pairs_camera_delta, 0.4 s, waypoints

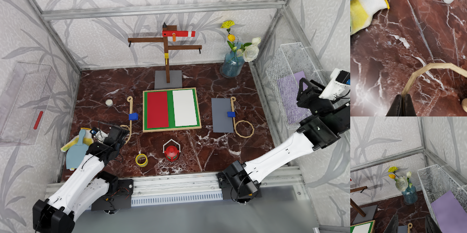R 444 -114 649, 0 -83 56, 97 13 20, 35. L -295 125 934, -26 -6 96, 63 -77 12, 6. Camera 987, -1 -45 -89

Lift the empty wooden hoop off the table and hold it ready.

R: position x=-69 y=+8 z=+32 rotation rx=-17.6 ry=-22.6 rz=+3.0 grip=-1 | L: position x=+53 y=-56 z=-78 rotation rx=+8.6 ry=+25.0 rz=+1.4 grip=-6
